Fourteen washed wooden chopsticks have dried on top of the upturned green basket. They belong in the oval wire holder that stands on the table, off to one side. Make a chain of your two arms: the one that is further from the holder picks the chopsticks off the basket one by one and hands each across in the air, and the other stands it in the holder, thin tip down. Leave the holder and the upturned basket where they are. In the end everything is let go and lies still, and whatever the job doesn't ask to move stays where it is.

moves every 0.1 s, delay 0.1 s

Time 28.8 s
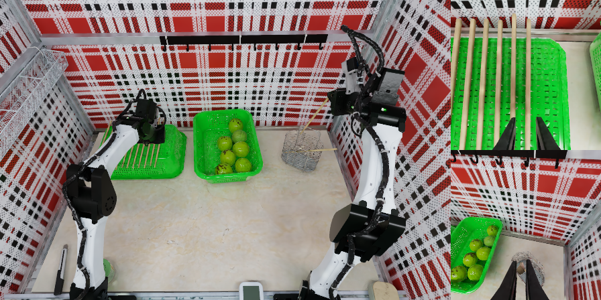C550 R576623409476542588597505524008 L427692427498583556600500503020

hold
hold
R501502502
R501502502
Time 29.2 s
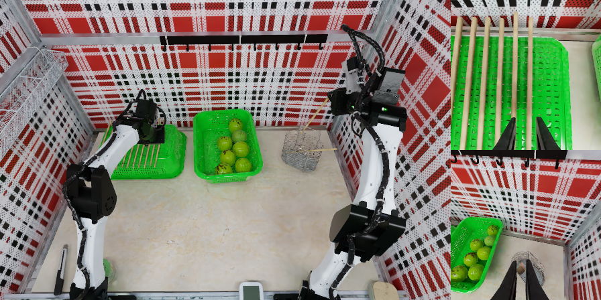C550 R576623409476542588597505524008 L427692427498583556600501503020

R501502502
R500502502
R500502502
R500513505 L502504503
R500523509498500501493 L503510506500501500500
R500540515496500503493 L503514509
R498547518496499504493 L503517511
R498552522497499505493 L503515512
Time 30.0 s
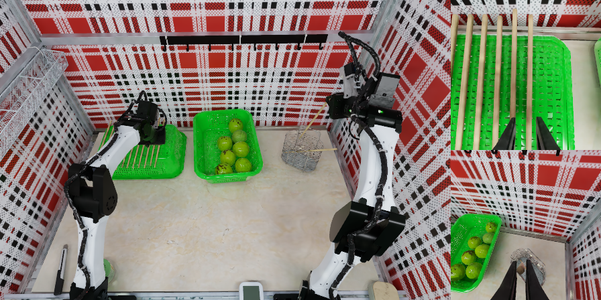C550 R577631411476544586597507523008 L427695428498583555600501503020

R498555524497499506493 L503509513
R497552525498499506493 L503508512
R496549524498498506493 L503507510
R494542521499497505493 L502504507
